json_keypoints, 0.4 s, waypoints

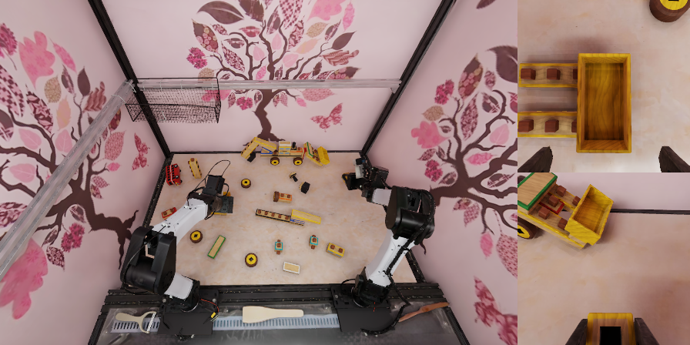R 506 -389 81, 84 23 -49, 21 -97 -9, 31. L 350 220 94, 49 -4 -87, -8 -100 0, 79. Camera -123 63 887, 63 -1 -77, -2 -100 0
{"right": {"points": [404.9, -416.3, 139.5, 500.8, -364.5, 83.2, 511.4, -414.0, 78.8]}, "left": {"points": [290.5, 224.2, 198.5, 345.7, 170.2, 94.1, 353.7, 268.9, 94.2]}}

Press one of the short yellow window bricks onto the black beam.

{"right": {"points": [387.7, -370.3, 167.6, 483.6, -312.3, 120.8, 489.5, -346.3, 105.9]}, "left": {"points": [290.4, 223.5, 199.1, 345.9, 167.7, 95.5, 354.4, 267.7, 94.8]}}
